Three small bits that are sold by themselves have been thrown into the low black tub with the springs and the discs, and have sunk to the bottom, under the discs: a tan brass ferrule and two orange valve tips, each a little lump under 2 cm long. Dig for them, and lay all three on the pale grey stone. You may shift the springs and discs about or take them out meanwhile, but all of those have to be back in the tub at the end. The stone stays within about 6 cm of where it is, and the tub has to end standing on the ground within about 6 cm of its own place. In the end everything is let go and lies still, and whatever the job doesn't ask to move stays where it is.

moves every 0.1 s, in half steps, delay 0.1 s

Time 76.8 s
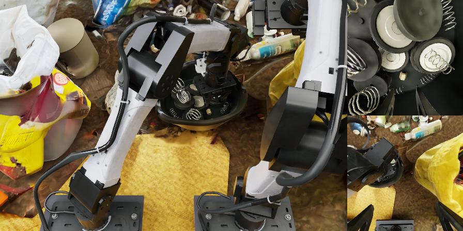C552 R554599383501588547600499501092 L529675400500600504594499535031

L488544485495506505500
L486538487497504505500
L486534487497504505500
L489534489495504505500
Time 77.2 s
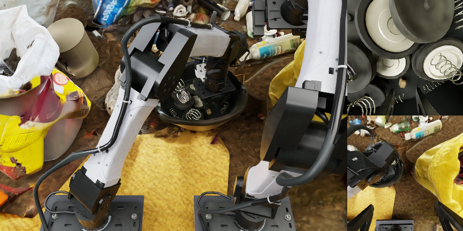C552 R554599383501588547600499501092 L529680400500600503594499534031

L492534492495504505500
L492530494497504503500
L495518497
L495510497
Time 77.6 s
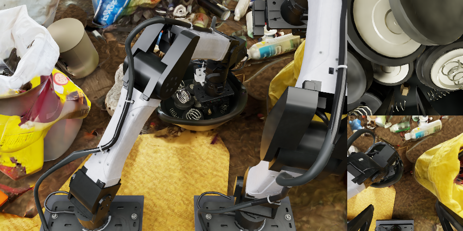C552 R554599383501588547600499501092 L528683399499600502594501534031

L495510495
L495510495
L495510495
L492510492
